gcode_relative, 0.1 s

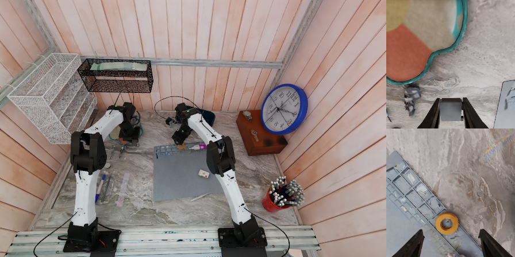R 481 -37 62, 15 25 -96, 84 -55 -1, 72. L 472 220 51, 6 -8 -100, 1 -100 8, 29. Camera -105 -59 853, 64 -5 -77, -3 -100 4

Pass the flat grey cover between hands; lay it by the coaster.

T1 G91 G1 X-0.4 Y0.2 Z0.8 A0.2 B0.0 C-0.1 S72.5
T2 G91 G1 X0.0 Y-0.6 Z-3.8 A-0.3 B-0.2 C-0.2 S18.4
